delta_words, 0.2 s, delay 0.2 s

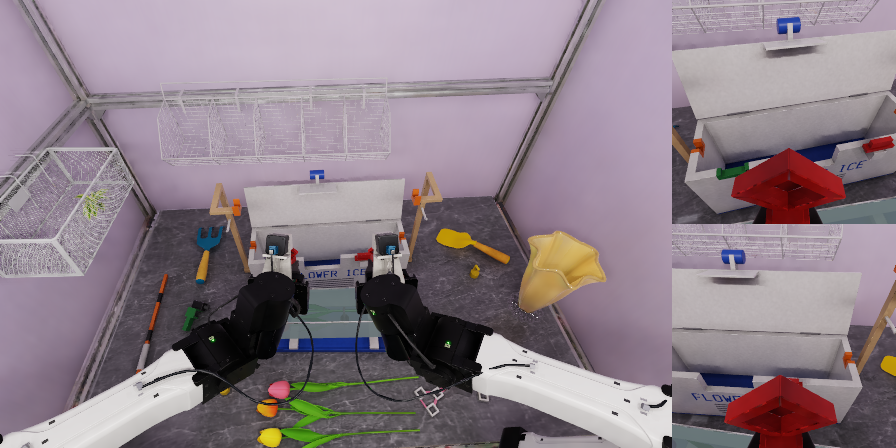R 70 532 373, -14 30 94, 99 1 14, 15. L -90 541 376, 14 33 94, 99 1 -15, 15. Camera 809, -1 74 67, 100 1 0

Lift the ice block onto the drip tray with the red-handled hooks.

R left 1 down 28 near 1 tipnear 1 tipright 1 close 15 L left 2 down 19 near 5 tipaway 0 close 15
